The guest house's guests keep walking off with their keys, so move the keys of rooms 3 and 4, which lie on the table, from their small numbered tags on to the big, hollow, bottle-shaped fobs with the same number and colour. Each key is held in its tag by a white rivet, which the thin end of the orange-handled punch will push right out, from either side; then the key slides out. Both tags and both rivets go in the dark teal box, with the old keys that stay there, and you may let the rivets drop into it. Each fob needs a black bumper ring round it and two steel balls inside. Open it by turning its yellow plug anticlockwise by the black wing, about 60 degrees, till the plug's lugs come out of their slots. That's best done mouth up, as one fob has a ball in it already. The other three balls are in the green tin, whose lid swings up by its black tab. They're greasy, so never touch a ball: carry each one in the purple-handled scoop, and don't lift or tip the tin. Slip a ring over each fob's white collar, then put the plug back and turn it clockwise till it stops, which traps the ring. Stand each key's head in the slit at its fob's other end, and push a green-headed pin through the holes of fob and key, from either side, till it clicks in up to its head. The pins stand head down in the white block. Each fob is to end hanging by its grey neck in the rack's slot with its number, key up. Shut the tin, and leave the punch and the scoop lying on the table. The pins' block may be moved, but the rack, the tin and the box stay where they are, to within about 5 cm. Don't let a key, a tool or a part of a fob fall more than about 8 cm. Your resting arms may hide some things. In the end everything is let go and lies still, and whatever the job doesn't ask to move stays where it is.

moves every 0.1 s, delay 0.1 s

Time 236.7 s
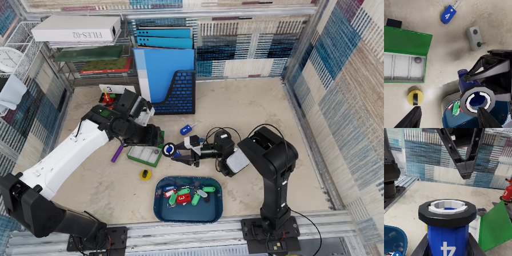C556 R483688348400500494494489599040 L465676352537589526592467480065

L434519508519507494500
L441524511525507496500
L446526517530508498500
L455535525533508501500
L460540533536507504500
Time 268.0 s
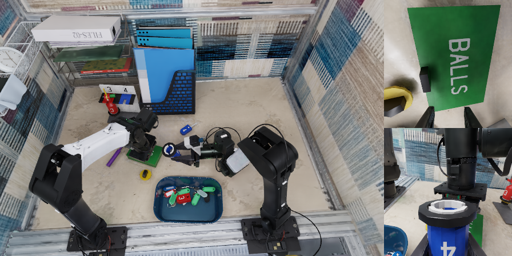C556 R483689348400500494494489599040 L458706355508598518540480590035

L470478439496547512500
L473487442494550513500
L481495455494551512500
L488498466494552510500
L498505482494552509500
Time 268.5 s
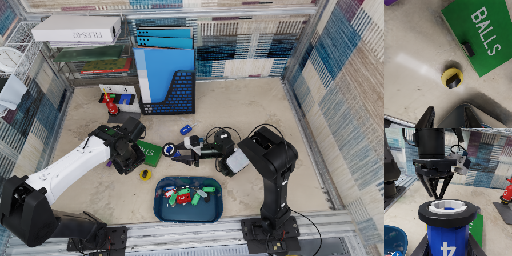C556 R483689348400500494494489599040 L449698337505599512582489557035

L505510492494552508500
L512516503494552506500
L517518512495552505500
L518512517497546502500
L519507518500540499500
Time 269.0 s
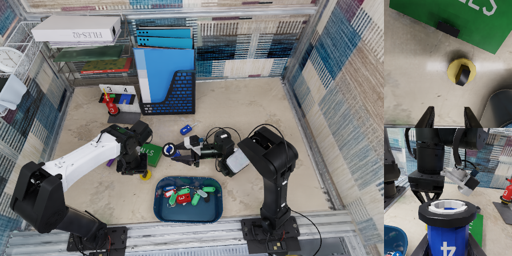C556 R483689348400500494494489599040 L450705334499600500600501507035

L514500513501527498500
L510497508501517498500
L508494506501509498500
L507494504501506498500
L506494504501504498500
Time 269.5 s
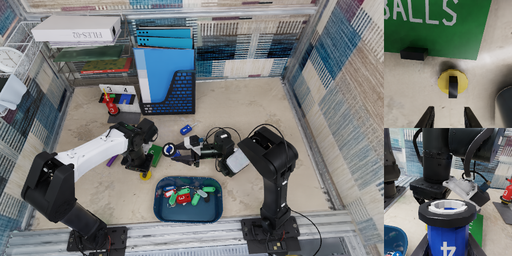C556 R483689348400500494494489599040 L453708338498600499597502476035

L506495503501503498500
L505495503
L503497501
hold
hold
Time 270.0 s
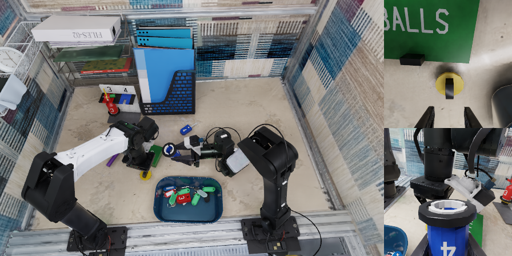C556 R483689348400500494494489599040 L454707340500600501596501473035

L499501498
L499501498
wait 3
L499508499
L499515499
L499522499
L499526499
L501525501
L502524503
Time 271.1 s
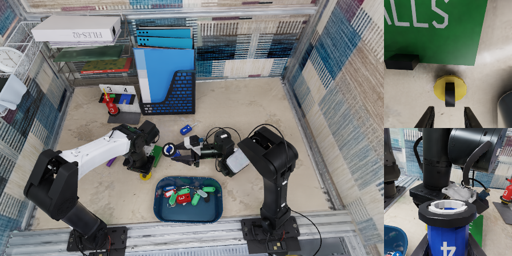C556 R483689348400500494494489599040 L454712338498600498596501473035

L502517504
L502510504
L501505503
L500504502
L500503500
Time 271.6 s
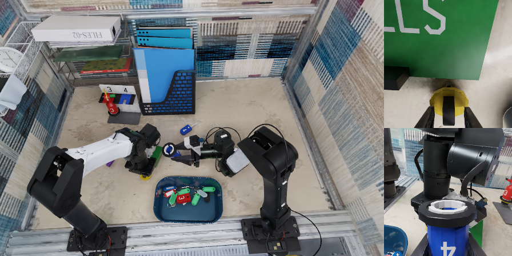C556 R483689348400500494494489599040 L454717339499600500596501473035

L499503500
L499503499
L499502500
hold
hold
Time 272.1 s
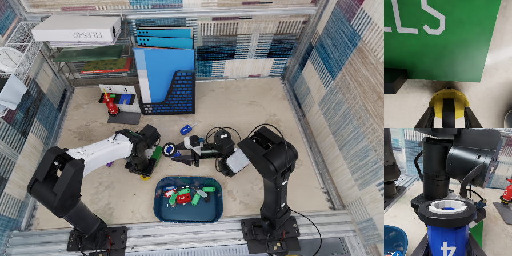C556 R483689348400500494494489599040 L454717339499600500596501473035

hold
L499500500500499500465
L499500500500499500465
L500500500500499500486
L500500500500499500489
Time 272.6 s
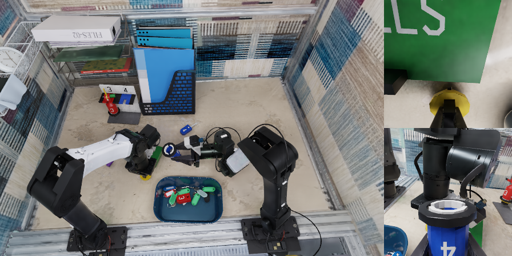C556 R483689348400500494494489599040 L454718339499600500596501473011

L500500500500499500489
L500500500500499500489
L500487500
L500474499
L497453493501497497490
L496434488503494493490
L493422476504491489490
L491420466503489487490
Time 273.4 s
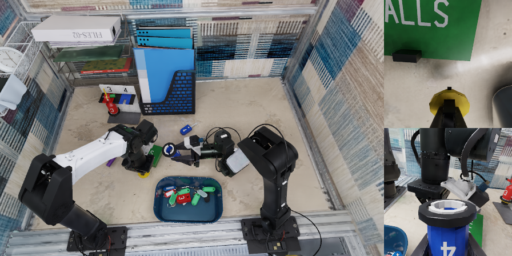C556 R483689348400500494494489599040 L454705337503600503597498476011

L500422469501487485490
L510424475499486483490
L530437499498486481490
L544451517498486480490
L554466530497488482490
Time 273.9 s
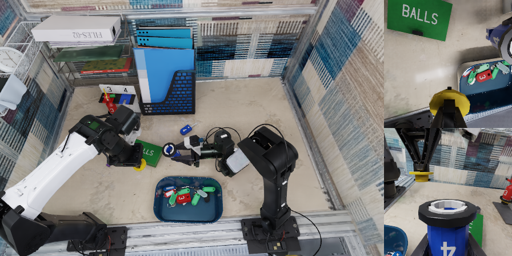C556 R483689348400500494494489599040 L458676333523597511597478491011

L559476537497490483490
L550488532499493486490
L540496524501495488490
L524497513502497491490
L516494508503499493490
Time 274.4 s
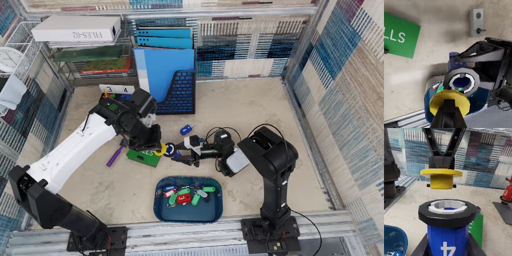C556 R483689348400500494494489599040 L474673344536593510593464503011

L510494505503500495490
L508495503502500497490
L507496502502500497490
L506496502502501498490
L505496502
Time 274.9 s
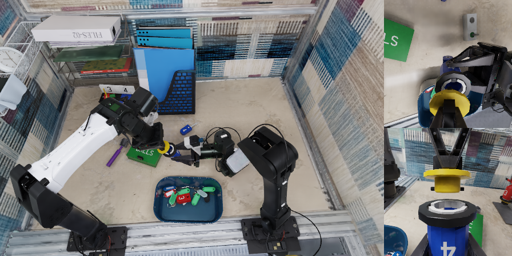C556 R483689348400500494494489599040 L476672345538592512592461504011

L503497501
L502497501
L501498501
L501498501
L501498501
L500498501
L500498501
L500498501
hold
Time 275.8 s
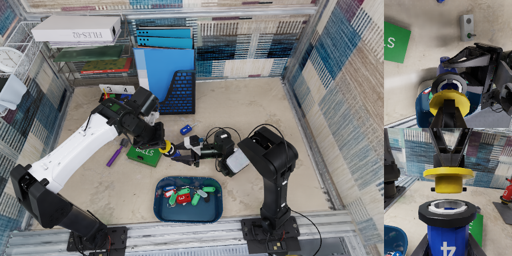C556 R483689348400500494494489599040 L477672346540591513592460503011

hold
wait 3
L501503499
L502506498500501499490
L503507499
L502508498
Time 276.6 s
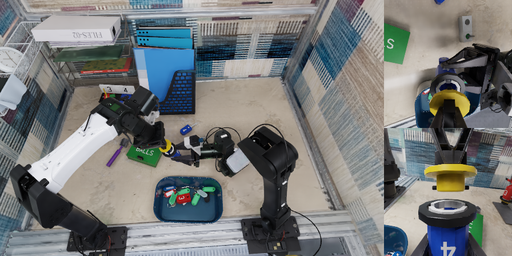C556 R483689348400500494494489599040 L478671346540591513591459502011

L501506498
L501506497
L500505497
L500505497
L499505497
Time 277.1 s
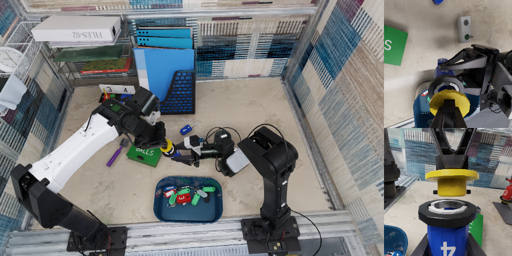C556 R483689348400500494494489599040 L478672346541590514591459502011

L499504497
L500501498
hold
L500498500
L499498500
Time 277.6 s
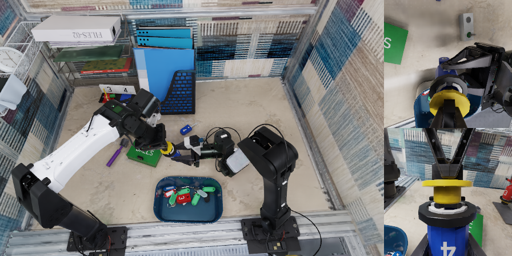C556 R483689348400500494494489599040 L479674346540591512591459502011

L499498500
L499498500
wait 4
L500501500
L500502500
L500503500
L501504501
L501504501
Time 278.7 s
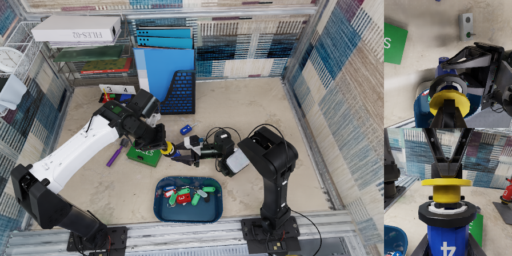C556 R483689348400500494494489599040 L478674345541591513591459502011

L502504501
L500504502
L498503502500499500490
L497503501
L496504500
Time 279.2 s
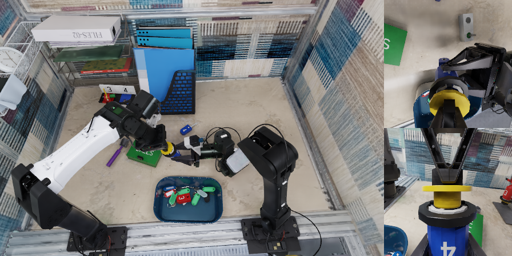C556 R483689348400500494494489599040 L479675346541590513591459501011

L498505499
L499506498
L501507499499500503490
L502508499499499505490
L502508501499498507490
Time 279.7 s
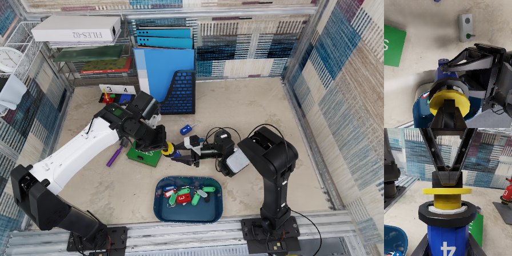C556 R483689348400500494494489599040 L479675346542590514591458501011

L504509502498498509490
L504510503498497511490
L504509503497497511490
L502507502498497508490
L501504502498497505490
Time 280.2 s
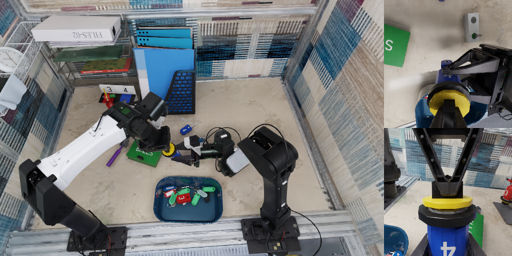C556 R483689348400500494494489599040 L480677346534593514594465501011

L500503502499498504490
L501503501499498503490
L501503501498498503490
L501504501498498502490
L501503501
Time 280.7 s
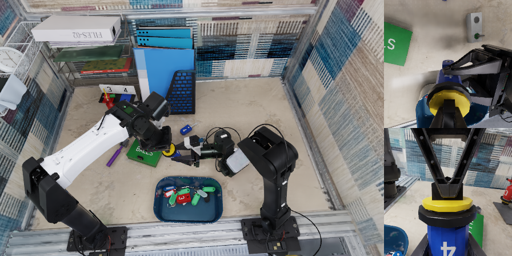C556 R483689348400500494494489599040 L480677346531594513595469502011

L500502501
L500502500
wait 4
L500502500501503501490
L500502500502506501490
L501502500505514502490
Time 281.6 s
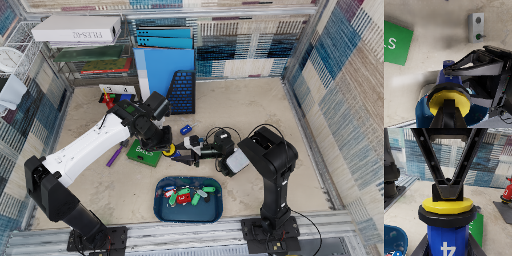C556 R483689348400500494494490599040 L480678346530595513595469503011

L501502500508522503490
L500501500512534504490
L500501500515543505490
L500500500517550506490
L500500500518553506490
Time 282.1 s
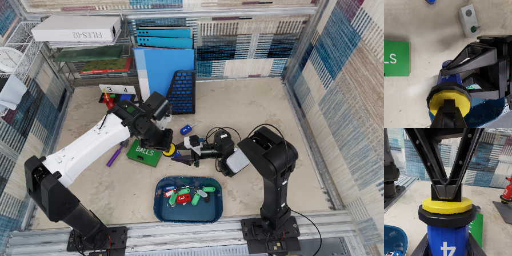C556 R483689348400500495495490599040 L480678346530595513592475471011

L500500500518551506490
L500500500517549506490
L500500500514542505490
L500500500512537504490
L500500500510530503490
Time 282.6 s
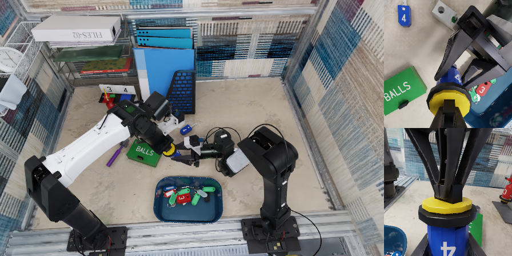C556 R483689348400500495495489599040 L480678347530594514567490426011

L499500500508526502490
L499500500506518501490
L500500500503512500490
L500500500502507500490
L500500499501506500490
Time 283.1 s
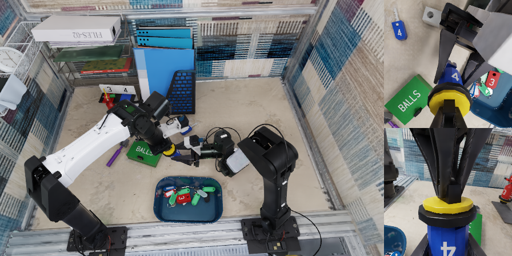C556 R483689348400500495495489599040 L480678347530594514546499411011

L500500499501506500490
L500500499501506500521
L500500498501506500521
L500500498500504500517
hold
hold
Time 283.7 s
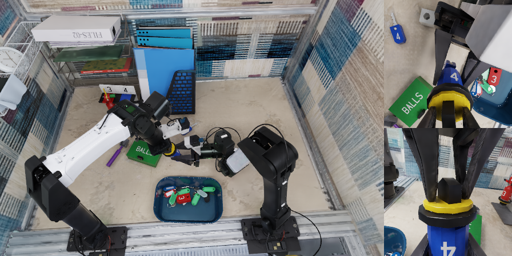C556 R483688348400499495495488599040 L480678347530594514539501408031

hold
L497492499
L495485498
L493478498
L492474498
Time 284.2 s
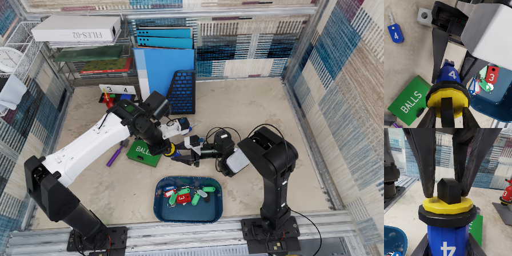C556 R483688348400499494494489599040 L480676346530594512539499408031

L493482499
L494490498
L495496499
L496496500
L498495501
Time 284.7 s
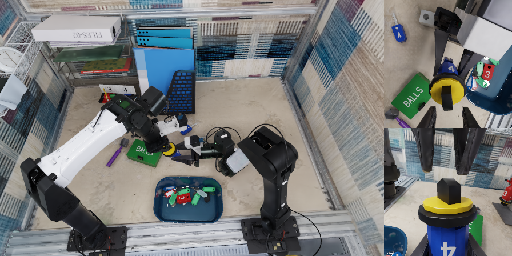C556 R483688348400499494494489599040 L479672345530595512539499408031

L498495502
L498495502
L499495502
L499496501
L499497500
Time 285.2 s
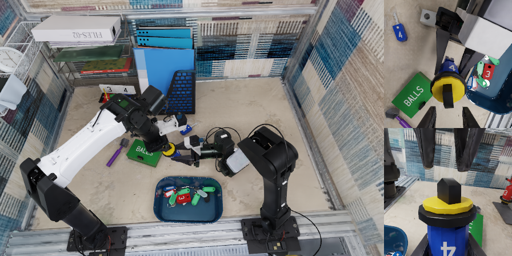C556 R483688348400500494494489599040 L478671346531594512540499408031

L499498500
L499498500
hold
hold
hold
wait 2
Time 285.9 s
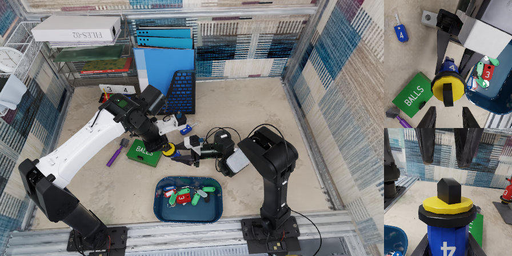C556 R483689348400500494494489599040 L478671346531594513541499409031

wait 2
L491498510501497493500
L483494519502495487500
L480496540504492479500
L487498555507493474500
R487501504498500498490 L506508569508496474500
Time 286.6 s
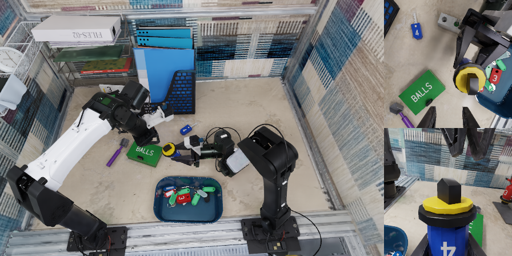C556 R483689348400500494494489599040 L470669354539590520551496414031

R475502508497500496490 L521514576509499476500
R453503511495501491490 L532519578509502479500
R439507513493502486490 L534521577509503481500
R429513506492503479490 L529511567509502484500
R427520500491504474490 L522502558510501486500
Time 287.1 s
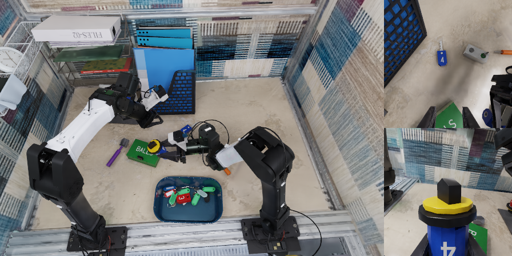C556 R467684349401505491491490599040 L472677380556578529556490418031

R431529487494504466490 L517496537508501489500
R437536477497502460490 L513497520505502492500
R453548473501500454490 L510500510502502495500
R467557473503497451490 L508502507501502496500
R488570479505494449490 L507504506501502497500
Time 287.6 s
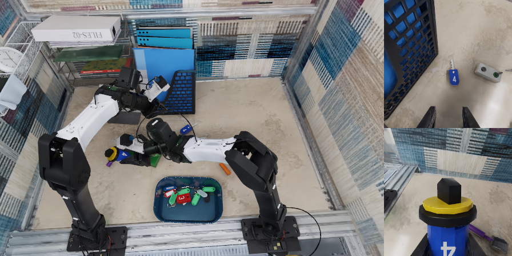C556 R436684340408537489486492599040 L475676391562570536557492418031

R504577482506491448490 L507504505500502497500
R523576480507487450490 L506505504500502498500
R534569476507483452490 L504504503
R539559474505482459490 L502501501
R537551475503483466490 L501499500
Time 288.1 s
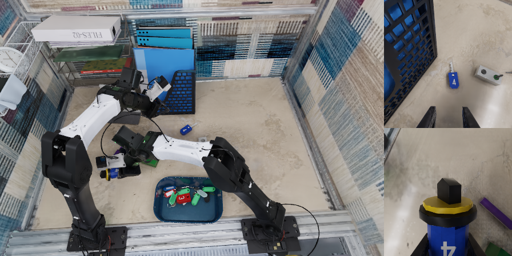C556 R433704334441580487469492595040 L476678392564569535555491417031

R531543481501488476490
R523536488499492484490
R515526493499495491490
R509520495499497494490
R508516495498498495490
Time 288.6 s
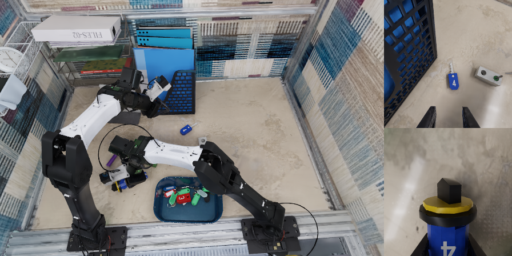C556 R439715330461591485457496590040 L476678393564568535555491417031

R507515495498499496490
R507515494497499496490
R507514494497499496490
R506512495498499496490
R506512495498499496490
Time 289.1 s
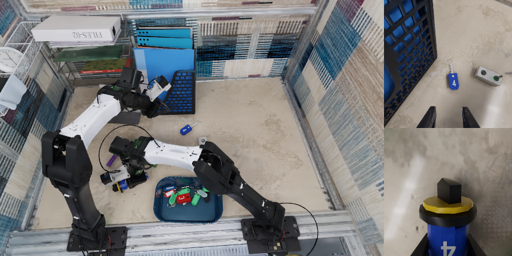C556 R440716330462591485456496590040 L476678393564568535555491417031

R505511495498499496490
R505509495498499497490
R504506496498499498490
R504505496
R504505496
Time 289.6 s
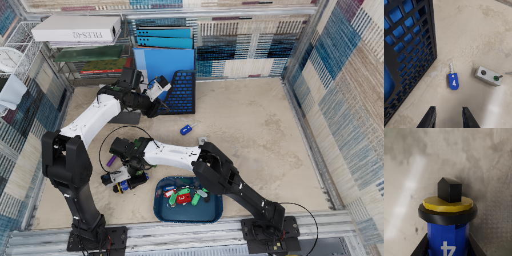C556 R440718330463591484456497590040 L476678393564568535555491417031

R504504497
R504504497
R504504497
R504504498
R503504498
R503504498499500498519 L500500500500500500516
R503503498500500498519 L500500500500500500516
